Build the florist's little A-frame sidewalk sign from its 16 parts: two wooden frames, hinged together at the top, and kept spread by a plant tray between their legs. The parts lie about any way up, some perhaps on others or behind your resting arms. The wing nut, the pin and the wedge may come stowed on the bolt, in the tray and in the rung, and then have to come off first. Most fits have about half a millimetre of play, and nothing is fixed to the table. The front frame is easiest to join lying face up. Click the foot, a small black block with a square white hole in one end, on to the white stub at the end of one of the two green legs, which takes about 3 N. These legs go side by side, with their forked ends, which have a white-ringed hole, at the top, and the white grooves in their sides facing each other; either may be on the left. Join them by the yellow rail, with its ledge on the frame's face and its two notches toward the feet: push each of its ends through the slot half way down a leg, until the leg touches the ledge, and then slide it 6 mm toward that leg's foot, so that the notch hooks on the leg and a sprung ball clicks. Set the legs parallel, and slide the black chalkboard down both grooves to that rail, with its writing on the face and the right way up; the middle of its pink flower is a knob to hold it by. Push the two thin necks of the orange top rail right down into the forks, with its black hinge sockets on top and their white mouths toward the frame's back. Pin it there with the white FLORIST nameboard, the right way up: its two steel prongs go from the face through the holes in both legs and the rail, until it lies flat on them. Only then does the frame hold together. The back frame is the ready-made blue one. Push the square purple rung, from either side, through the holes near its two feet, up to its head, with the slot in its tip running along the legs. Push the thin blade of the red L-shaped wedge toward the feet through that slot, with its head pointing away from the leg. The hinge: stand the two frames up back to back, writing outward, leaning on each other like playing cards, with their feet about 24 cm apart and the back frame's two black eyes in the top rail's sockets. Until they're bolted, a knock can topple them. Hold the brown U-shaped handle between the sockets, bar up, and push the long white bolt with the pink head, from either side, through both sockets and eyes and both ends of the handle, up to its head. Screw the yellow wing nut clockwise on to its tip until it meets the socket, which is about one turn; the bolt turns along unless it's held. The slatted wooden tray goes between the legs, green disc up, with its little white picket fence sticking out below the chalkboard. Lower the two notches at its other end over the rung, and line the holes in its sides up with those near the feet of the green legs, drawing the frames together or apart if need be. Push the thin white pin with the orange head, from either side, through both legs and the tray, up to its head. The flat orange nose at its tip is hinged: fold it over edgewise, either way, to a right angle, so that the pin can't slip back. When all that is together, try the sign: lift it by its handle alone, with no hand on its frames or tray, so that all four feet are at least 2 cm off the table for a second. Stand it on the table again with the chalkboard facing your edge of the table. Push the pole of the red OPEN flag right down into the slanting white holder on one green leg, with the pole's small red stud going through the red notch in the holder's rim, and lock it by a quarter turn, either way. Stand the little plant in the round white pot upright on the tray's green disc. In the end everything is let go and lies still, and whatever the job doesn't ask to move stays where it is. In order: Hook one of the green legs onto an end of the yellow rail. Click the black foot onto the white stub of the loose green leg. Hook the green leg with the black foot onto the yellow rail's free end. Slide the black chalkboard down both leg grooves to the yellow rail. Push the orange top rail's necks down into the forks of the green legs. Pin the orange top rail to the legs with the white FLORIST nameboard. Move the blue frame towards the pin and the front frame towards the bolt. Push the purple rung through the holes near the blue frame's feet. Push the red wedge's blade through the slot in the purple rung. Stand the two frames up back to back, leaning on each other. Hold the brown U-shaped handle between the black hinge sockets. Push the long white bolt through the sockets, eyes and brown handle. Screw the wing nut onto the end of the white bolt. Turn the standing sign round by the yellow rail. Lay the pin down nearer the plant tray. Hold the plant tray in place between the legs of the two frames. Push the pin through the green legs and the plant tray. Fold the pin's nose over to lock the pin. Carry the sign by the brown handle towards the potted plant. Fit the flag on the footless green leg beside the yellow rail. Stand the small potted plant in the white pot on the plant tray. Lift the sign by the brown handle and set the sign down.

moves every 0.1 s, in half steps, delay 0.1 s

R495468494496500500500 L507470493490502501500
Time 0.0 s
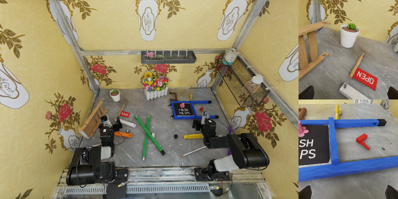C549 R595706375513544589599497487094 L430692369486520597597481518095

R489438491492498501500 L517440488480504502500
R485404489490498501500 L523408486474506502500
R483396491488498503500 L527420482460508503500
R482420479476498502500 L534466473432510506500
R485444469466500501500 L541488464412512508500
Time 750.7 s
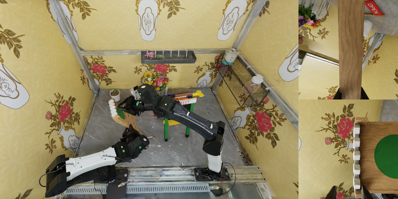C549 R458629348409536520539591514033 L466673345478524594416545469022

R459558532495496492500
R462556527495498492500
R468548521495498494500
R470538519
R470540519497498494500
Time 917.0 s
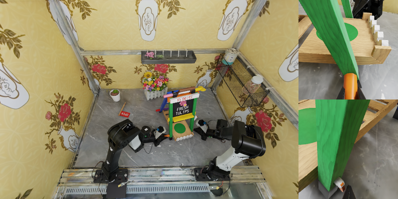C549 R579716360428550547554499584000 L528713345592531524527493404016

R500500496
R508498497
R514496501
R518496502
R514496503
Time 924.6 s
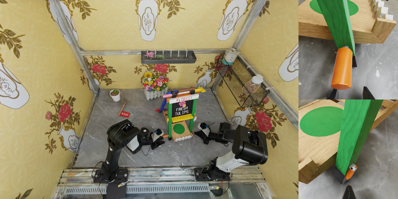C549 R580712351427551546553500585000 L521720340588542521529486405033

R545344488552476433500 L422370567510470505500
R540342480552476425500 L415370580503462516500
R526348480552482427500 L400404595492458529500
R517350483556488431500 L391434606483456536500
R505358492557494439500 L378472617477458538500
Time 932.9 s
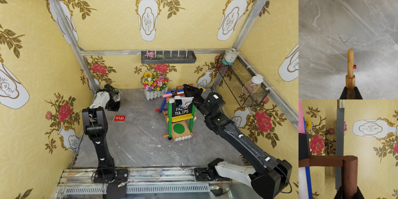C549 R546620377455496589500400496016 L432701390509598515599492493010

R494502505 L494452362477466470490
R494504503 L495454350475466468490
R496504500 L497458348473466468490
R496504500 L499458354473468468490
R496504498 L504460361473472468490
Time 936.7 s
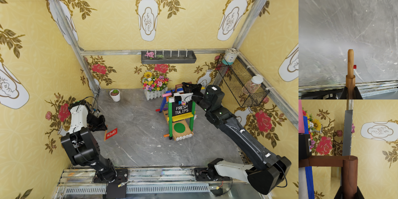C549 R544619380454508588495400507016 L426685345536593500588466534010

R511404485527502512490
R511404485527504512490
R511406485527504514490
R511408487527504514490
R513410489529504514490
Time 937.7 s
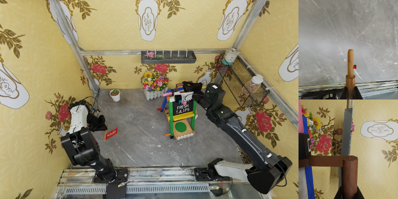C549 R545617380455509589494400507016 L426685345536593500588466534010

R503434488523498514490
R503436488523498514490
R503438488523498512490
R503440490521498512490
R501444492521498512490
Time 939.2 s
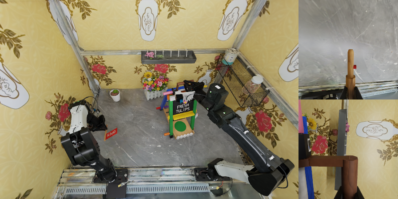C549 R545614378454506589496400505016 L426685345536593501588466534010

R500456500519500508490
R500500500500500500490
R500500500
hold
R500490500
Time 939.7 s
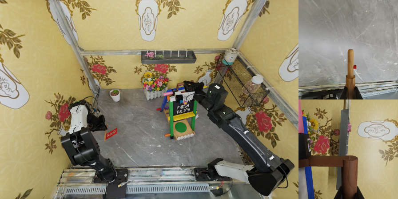C549 R545615378454509589495400507016 L426685345536593501588466534010

R500482500506500503490
R500478500508500505490
R500476500510500505490
R500476500510500505490
R500476500510500505490
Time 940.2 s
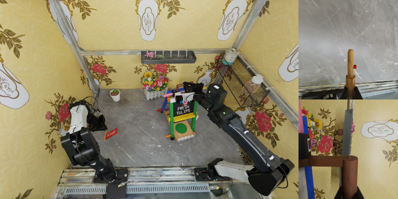C549 R545617378455511588494401509016 L426685345536593501588466534010

R500476500510500505490
R500476500510500505490
R500476500510500505490
R500474500510500505490
R500474500510500505490
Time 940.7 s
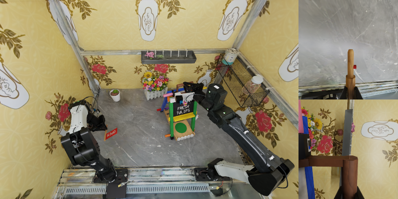C549 R545617378455511588494401509016 L426685345536593501588466534010

R500476500510500505490
R500476500510500505490
R500476500510500505490
R500474500510500505490
R500476500510500505490
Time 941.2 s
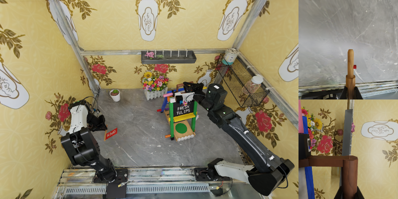C549 R545617378455511588494401509016 L426685345536593501588466534010

R500476500510500505490
R500474500510500505490
R500474500510500505490
R500476500510500505490
R500476502510500505490
R498474500510500505490
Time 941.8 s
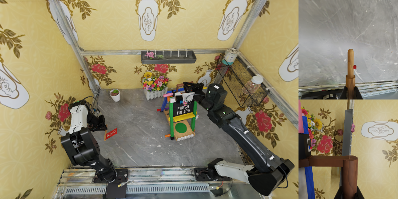C549 R545617378455511588494401509015 L426685345536593501588466534010

R498474500510500505490
R500474500510500505490
R502476502510500505490
R500474502510500505490
R498474500510500505490
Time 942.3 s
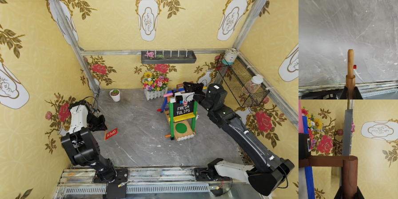C549 R545617378454511588494401509015 L426685345536593501588466534010

R498476500510500505490
R500476502510500505490
R500474502510500505490
R500474502510500505490
R498474500510500505490
R498474500510500505490
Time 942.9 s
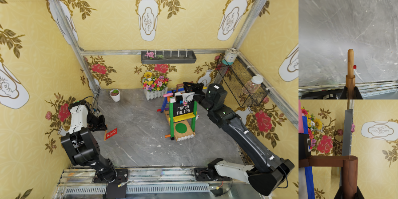C549 R545617378454511588494401509015 L426685345536593501588466534010

R500474500510500505490
R502474502510500505490
R500474502510500505490
R498476500510500505490
R498474500510500505490
R500474502510500505490
R500474502510500505490
R500474502510500505490
R498474500510500505490
R498476500510500505490
R500474500510500505490
R502474502510500505490
R500474502510500505490
R498474500510500505490
R498468500510500505490
R500462500510500505490
R502452502510500505490
R502442500510500505490
R500432500512500505490
R498424502515500507490
R496430504515500507490
R497442508510500505490
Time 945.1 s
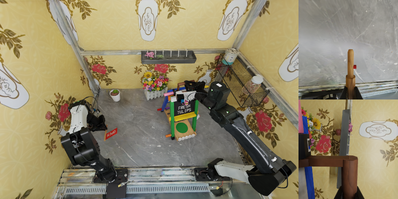C549 R546612377454510588494401508015 L426685345536593501588466534010

R495460512508500503490
R493472515506500503490
R493478513506500503490
R493478513506500503490
R493474513508500503490
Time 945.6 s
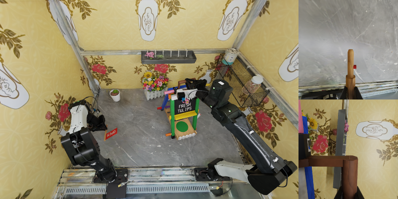C549 R546609376454510588494400508015 L426685345536593501588466534010

R495472512508500505490
R495470510510500505490
R498468504510500505490
R500468500510500505490
R500468500512500505490
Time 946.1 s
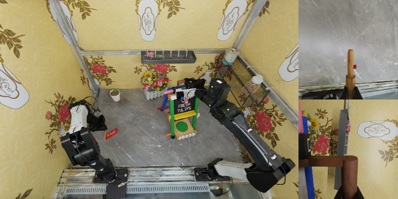C549 R545610378454511588494401509015 L426685345536593501588466534010

R500472500510500505490
R500478500510500505490
R500478500510500505490
R498478500510500505490
R498478502510500505490
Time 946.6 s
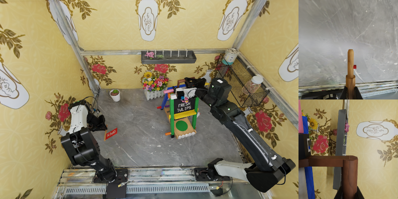C549 R545609378454511588494401509015 L426685345536593501588466534010

R500478502510500505490
R500478502510500505490
R500476502510500505490
R498476500510500505490
R498476500510500505490
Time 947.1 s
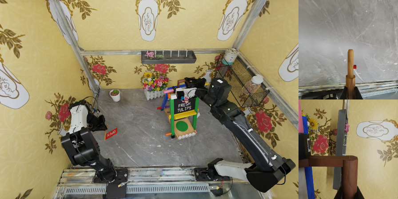C549 R545609378454511588494401509015 L426685345536593501588466534010

R500478502510500505490
R502476502510500505490
R500476502510500505490
R498476500510500505490
R498476500510500505490
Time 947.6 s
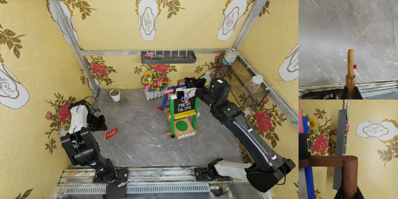C549 R545609378454511588494401509015 L426685345536593501588466534010

R500476502510500505490
R500476502510500505490
R500476502510500505490
R498476500510500505490
R498476500510500505490
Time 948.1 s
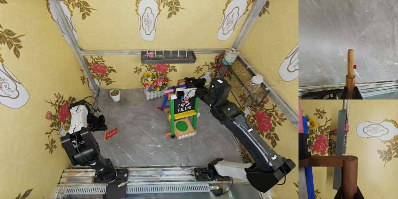C549 R545609378454511588494401509015 L426685345536593501588466534010

R500476502510500505490
R500476502510500505490
R500474502510500505490
R500474500510500505490
R498474500510500505490
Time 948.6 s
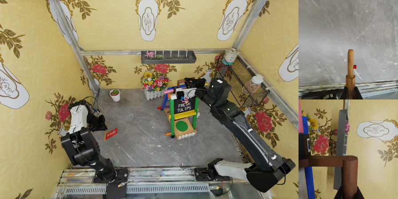C549 R545609378454511588494401509015 L426685345536593501588466534010

R500474500510500505490
R500472500510500505490
R500474502510500505490
R500472500510500505490
R500474500510500505490
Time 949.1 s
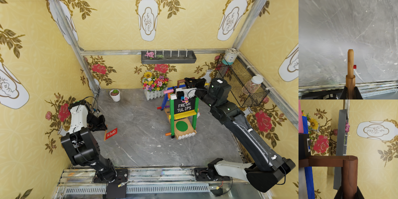C549 R545609378454511588494401509015 L426685345536593501588466534010

R500474500510500505490
R500474500510500505490
R500474500510500505490
R500474500510500505490
R500474500510500505490
R500474500510500505490
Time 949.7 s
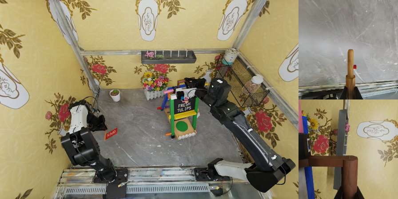C549 R545609378454511588494401509015 L426685345536593501588466534010

R500474500510500505490
R500474500510500505490
R500474500510500505490
R500472500510500505490
R500474500510500505490
R500474500510500505490
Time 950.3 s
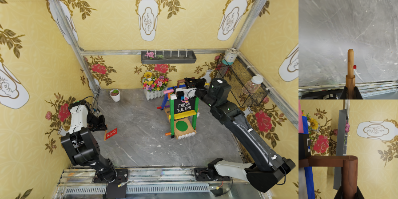C549 R545609378454511588494401509015 L426685345536593501588466534010

R500474500510500505490
R500474500510500505490
R500474500510500505490
R500474500510500505490
R500474500510500505490
R498474500510500505490
R500474500510500505490
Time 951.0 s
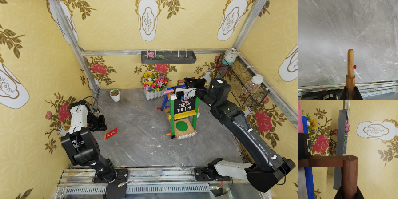C549 R545609378454511588494401509015 L426685345536593501588466534010

R500474502510500505490
R500474502510500505490
R500474500510500505490
R500474500510500505490
R498474500510500505490
R500474500510500505490
R500474500510500505490
R500474502510500505490
R500474500510500505490
R500474500510500505490
R500474500510500505490
R500474500510500505490
R500474500510500505490
R476474504510502505490
R455474508511506507490
R433472516511510507490
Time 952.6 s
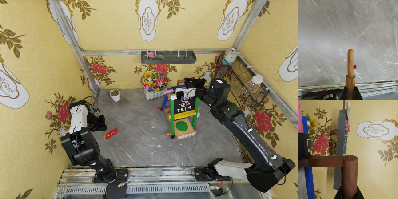C549 R545609378455511589494401509015 L426685345536593501588466534010

R418470523511512509490
R418456529513516513490
R430436528517522517490
R438420527522526520490
R442414527524528522490
